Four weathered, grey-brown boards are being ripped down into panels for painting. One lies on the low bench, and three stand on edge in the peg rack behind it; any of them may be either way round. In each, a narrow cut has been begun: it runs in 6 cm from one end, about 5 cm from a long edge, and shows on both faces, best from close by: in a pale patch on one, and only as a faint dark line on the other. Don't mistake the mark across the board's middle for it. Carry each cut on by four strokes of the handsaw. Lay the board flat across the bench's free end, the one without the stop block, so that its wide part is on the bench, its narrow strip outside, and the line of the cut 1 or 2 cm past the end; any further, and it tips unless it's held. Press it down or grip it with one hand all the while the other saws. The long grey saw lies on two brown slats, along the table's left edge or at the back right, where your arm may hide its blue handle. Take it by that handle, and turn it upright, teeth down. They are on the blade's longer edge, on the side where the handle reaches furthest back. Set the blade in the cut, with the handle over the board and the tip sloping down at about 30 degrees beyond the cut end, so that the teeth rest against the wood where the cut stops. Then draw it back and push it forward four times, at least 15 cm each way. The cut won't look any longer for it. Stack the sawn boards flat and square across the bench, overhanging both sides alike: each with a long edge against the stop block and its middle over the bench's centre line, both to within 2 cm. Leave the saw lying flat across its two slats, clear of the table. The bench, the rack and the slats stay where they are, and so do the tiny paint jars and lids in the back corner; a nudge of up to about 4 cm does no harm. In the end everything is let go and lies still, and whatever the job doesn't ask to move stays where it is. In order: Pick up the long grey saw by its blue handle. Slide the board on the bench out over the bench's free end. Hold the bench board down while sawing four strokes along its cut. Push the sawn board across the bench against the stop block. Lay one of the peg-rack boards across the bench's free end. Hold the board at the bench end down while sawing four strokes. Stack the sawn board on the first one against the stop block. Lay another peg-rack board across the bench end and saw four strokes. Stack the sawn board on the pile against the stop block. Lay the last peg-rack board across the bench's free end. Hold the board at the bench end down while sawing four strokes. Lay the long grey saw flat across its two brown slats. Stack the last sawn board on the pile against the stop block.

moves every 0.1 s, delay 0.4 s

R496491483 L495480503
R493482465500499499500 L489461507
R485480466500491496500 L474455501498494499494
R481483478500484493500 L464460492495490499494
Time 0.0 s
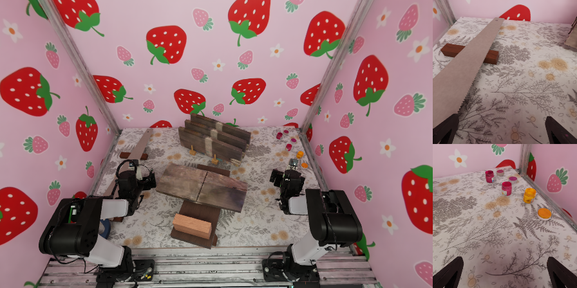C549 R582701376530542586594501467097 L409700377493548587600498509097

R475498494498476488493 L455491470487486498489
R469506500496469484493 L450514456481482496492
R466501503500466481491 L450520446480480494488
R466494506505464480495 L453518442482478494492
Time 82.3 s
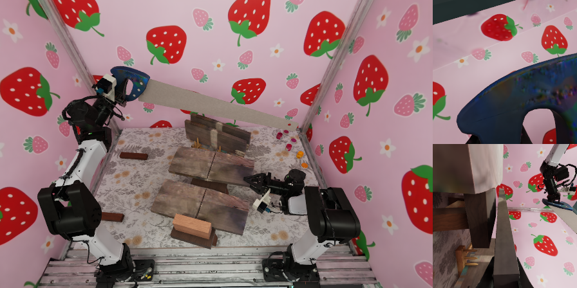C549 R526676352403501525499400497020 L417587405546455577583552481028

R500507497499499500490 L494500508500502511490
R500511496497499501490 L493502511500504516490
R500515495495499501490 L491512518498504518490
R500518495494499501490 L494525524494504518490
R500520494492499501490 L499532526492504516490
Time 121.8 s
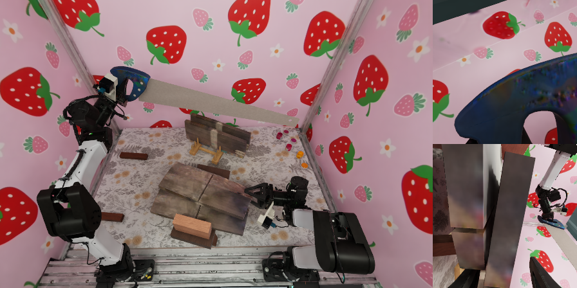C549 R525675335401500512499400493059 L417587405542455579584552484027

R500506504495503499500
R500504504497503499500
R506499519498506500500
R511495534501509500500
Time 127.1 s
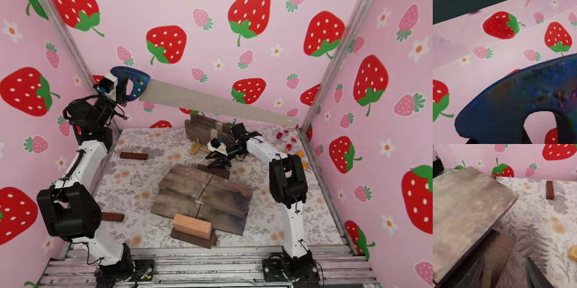C549 R488680376410539482481503598047 L417587405542455579584552484027

R491479474502500505500
R489478468500499507500
R487476462499497507500
R484475454497495508500
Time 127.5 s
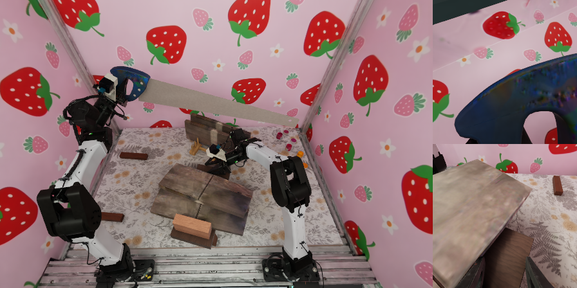C549 R487682370410540482482503598047 L417587405542455579584552484027

R481475447495493508500
R480476441494492507500
R480478439493491506500
R482483440493491505500
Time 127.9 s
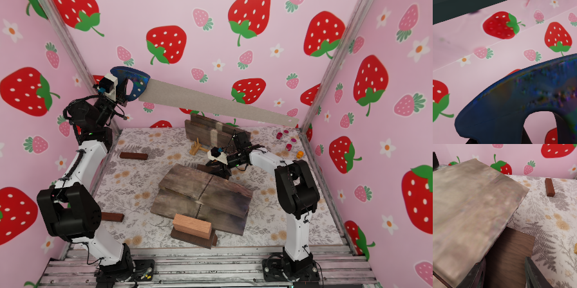C549 R488681369408539490488497599046 L417587405542455579584552484027

R485483446495493505500
R488482451496494504500
R490483461497494504500
R490484466496493504500
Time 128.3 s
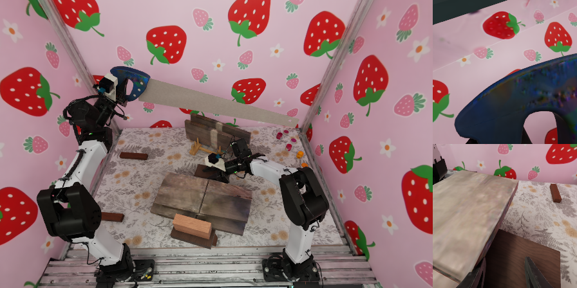C549 R484679358408536489487498599046 L417587405542455579584552484027

R489486466495492504500
R489486466494492503500
R496486481494491503500
R503484496494491502500
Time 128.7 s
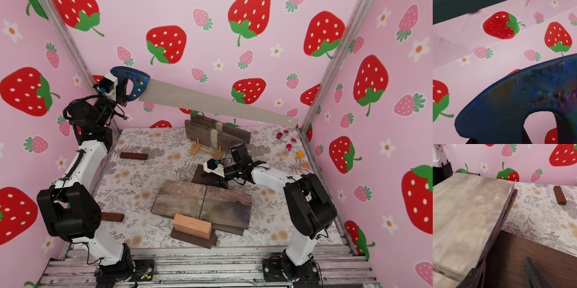C549 R483678353407535491489497599046 L417587405542455579584552484027

R509483511494491503500
R516484524496493504500
R517489519498496503500
R511492506499497502500
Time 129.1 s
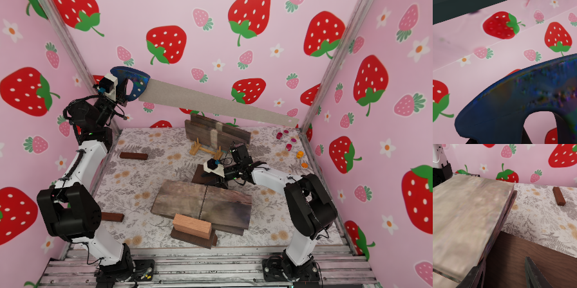C549 R483678353407535490488498599046 L417587405542455579584552484027

R503492493500496502500
R499490492501496502500
R498490495501497502500
R497489496502498502500
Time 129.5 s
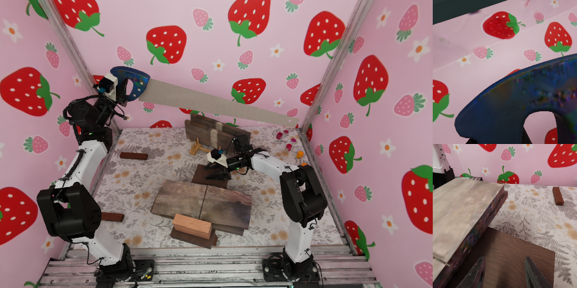C549 R487676361407533485485502599046 L417587405542455579584552484027

R497491497502498502500
R498493498
R499494499
R500495500
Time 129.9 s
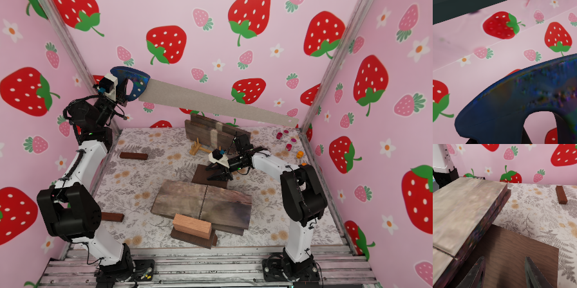C549 R488676360407533482483504598046 L417587405542455579584552484027

R500497500
R500497500
R500497500
R500497500
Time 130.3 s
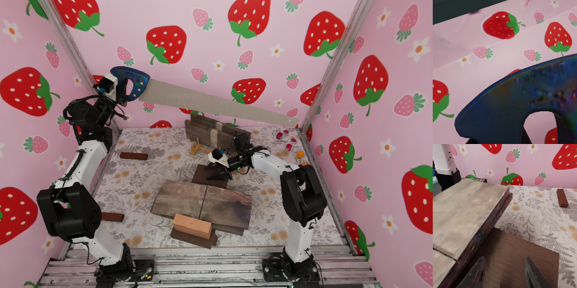C549 R487675359407532481481503598046 L417587405542455579584552484027

R500497500
R500497500
R500497500
R500498500
R500498500
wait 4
R514502495
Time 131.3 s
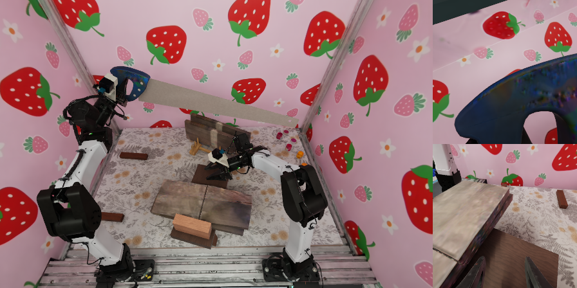C549 R487674359407532481481502598046 L417587405542455579584552484027

R527503490
R536505484
R541509481
R532512476497500500500
R523512472496499500500
R512509469496499500500
